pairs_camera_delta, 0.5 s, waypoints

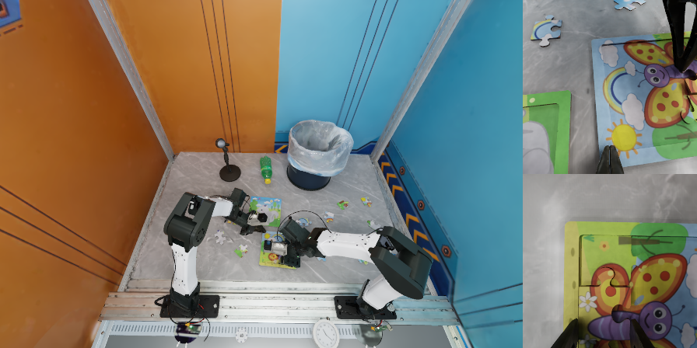R 80 334 858, -42 54 73, 12 -76 64, 39. L 8 247 935, 79 52 33, -24 75 -62, 0. Camera 897, -1 -64 -77

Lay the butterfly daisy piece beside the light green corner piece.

R: position x=+0 y=+1 z=+1 rotation rx=+0.2 ry=+0.3 rz=+0.1 grip=+15 | L: position x=-5 y=+11 z=+7 rotation rx=-1.4 ry=-1.4 rz=+1.3
